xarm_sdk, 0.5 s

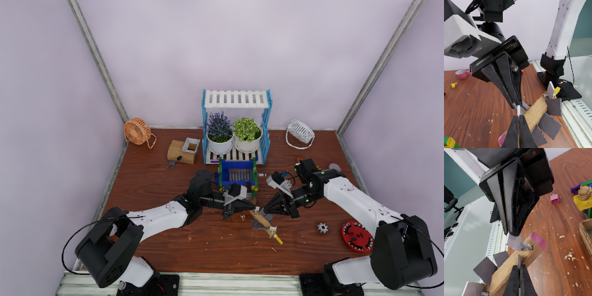R 192 -90 185, -21 90 -37, 88 1 -48, 3. L 194 -38 204, -15 -98 -14, -99 15 -4, 2. Camera -115 58 882, 64 0 -77, 0 -100 0
right.set_servo_cartesian([191.7, -90.1, 185.0, -127.3, -52.5, 44.4])
right.set_gripper_position(25)
left.set_servo_cartesian([193.7, -38.4, 204.0, -164.0, -81.8, -114.7])
left.set_gripper_position(20)

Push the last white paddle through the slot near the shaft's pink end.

right.set_servo_cartesian([191.0, -90.3, 184.3, -127.0, -52.1, 44.2])
right.set_gripper_position(0)
left.set_servo_cartesian([192.1, -38.6, 196.0, -172.2, -81.2, -106.1])
left.set_gripper_position(0)
